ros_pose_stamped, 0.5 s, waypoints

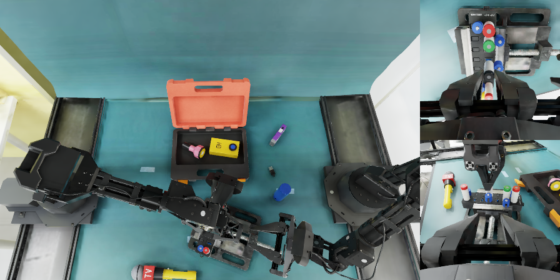R -139 -111 118, 26 91 -31, 96 -28 0, 33. L -113 -4 110, 1 -3 -100, -34 -94 2, 17. Camera -202 -7 873, 42 1 -91, 0 -100 -2
right_pose: {position: {x: -0.1391, y: -0.1107, z: 0.1180}, orientation: {x: -0.648, y: -0.487, z: -0.469, w: 0.352}}
right_gripper: {position: 0.0329}
left_pose: {position: {x: -0.1135, y: -0.0040, z: 0.1102}, orientation: {x: 0.985, y: -0.171, z: 0.006, w: 0.013}}
left_gripper: {position: 0.0166}

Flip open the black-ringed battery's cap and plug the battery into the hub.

right_pose: {position: {x: -0.1391, y: -0.1107, z: 0.1182}, orientation: {x: -0.647, y: -0.487, z: -0.469, w: 0.352}}
right_gripper: {position: 0.0336}
left_pose: {position: {x: -0.1135, y: -0.0041, z: 0.1034}, orientation: {x: 0.985, y: -0.172, z: 0.006, w: 0.013}}
left_gripper: {position: 0.0000}
